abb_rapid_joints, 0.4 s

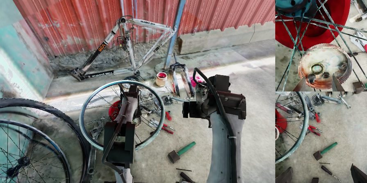R joints -14 78 99 -84 -6 -10, 279 -180 423, 48 0 -87, -3 -100 -1, 92. L joints -4 103 82 -59 -4 -20, 373 120 218, 18 8 -98, 29 -96 -2, 38. Camera -64 49 924, 68 4 -73, 3 -100 -3
T_ROB_R: MoveAbsJ [-14.3,78.0,99.5,-83.7,-6.1,-10.5], vmax, fine, tool0;
T_ROB_R: g_MoveTo 91.8;
T_ROB_L: MoveAbsJ [-3.7,103.2,82.1,-58.9,-4.4,-19.8], vmax, fine, tool0;
T_ROB_L: g_MoveTo 38.5;

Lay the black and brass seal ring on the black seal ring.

T_ROB_L: MoveAbsJ [-4.3,105.1,80.3,-57.9,-5.4,-20.5], vmax, fine, tool0;
T_ROB_L: g_MoveTo 38.0;
